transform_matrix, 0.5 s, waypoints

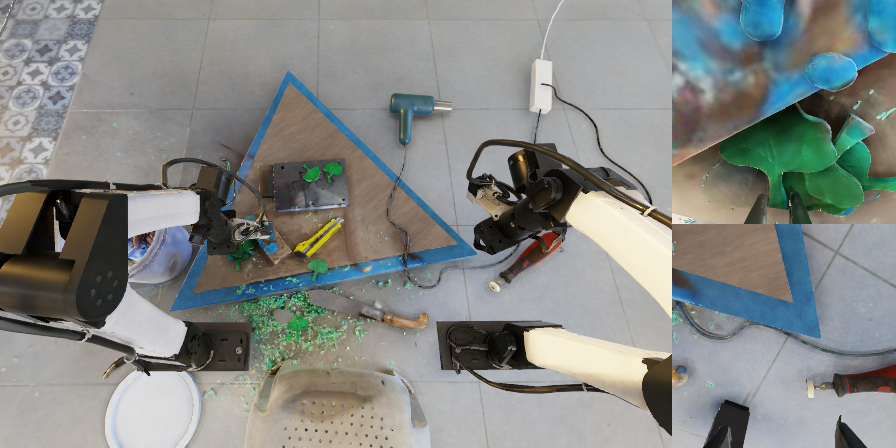R 219 -302 144, -1 0 -100, 44 -90 -1, 51. L 250 285 22, -1 1 -100, -99 -13 1, 10. Camera 53 28 755, 31 -1 -95, -1 -100 0
right matrix: 0.900 0.435 -0.011 0.219 0.435 -0.900 0.003 -0.302 -0.008 -0.007 -1.000 0.144; gripper: 0.051
left matrix: 0.133 -0.991 -0.011 0.250 -0.991 -0.133 0.010 0.285 -0.011 0.010 -1.000 0.022; gripper: 0.010

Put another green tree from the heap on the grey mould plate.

right matrix: 0.901 0.433 -0.008 0.220 0.433 -0.901 0.003 -0.302 -0.006 -0.006 -1.000 0.143; gripper: 0.052
left matrix: 0.133 -0.991 0.024 0.258 -0.991 -0.133 0.007 0.284 -0.004 -0.025 -1.000 0.068; gripper: 0.000
